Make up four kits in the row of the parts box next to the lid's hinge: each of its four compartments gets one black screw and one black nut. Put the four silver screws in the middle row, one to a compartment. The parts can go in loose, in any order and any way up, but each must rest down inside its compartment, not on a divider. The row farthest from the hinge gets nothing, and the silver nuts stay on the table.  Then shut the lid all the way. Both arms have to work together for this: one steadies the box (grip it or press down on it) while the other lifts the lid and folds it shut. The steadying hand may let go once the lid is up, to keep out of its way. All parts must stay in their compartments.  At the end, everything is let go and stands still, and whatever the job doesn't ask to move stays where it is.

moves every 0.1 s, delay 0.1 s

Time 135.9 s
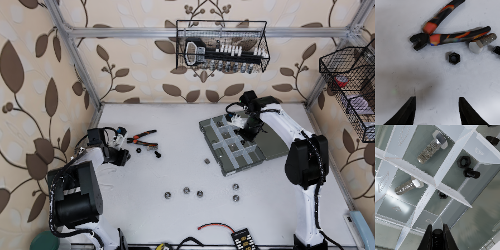C551 R565701393506599514562485577013 L429708379519583552592503462054

R508501504502503498490
R506501503501503498490
R503501501
hold
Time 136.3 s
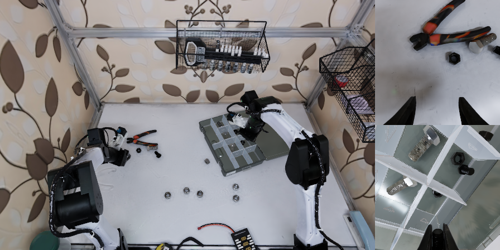C551 R567702394509598515564483575013 L429708379519583552592503462054

hold
hold
hold
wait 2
R498508501 L510495507494499501486
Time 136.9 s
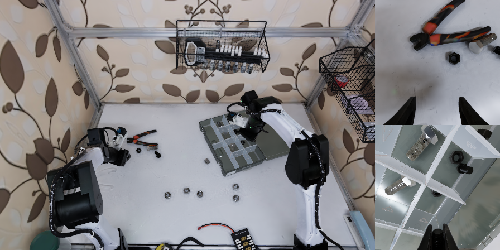C551 R567702394509598516564483574013 L429708379519583552592503462054

R498517501 L520489514487498502486
R498526501 L528484521482496505492
R498531501 L530486520477494507500
R497522503 L517499504479492506500
